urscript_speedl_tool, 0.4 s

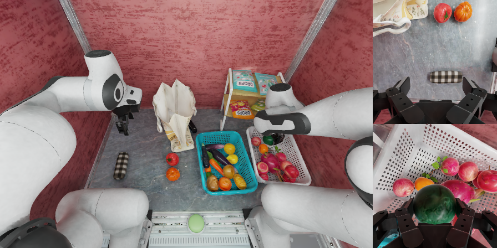R 449 689 479, 27 96 -5, 34 -15 -93, 63. L -243 552 445, 1 100 1, 3 1 -100, 85. Camera 870, 1 77 64, 100 -1 0

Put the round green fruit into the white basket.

speedl(in_tool([0.205, -0.008, 0.180, 0.06, 0.05, 0.02]), a=5) # right
rq_move(186) # right
speedl(in_tool([0.000, 0.000, 0.000, 0.00, 0.00, 0.00]), a=5) # left
rq_move(0) # left
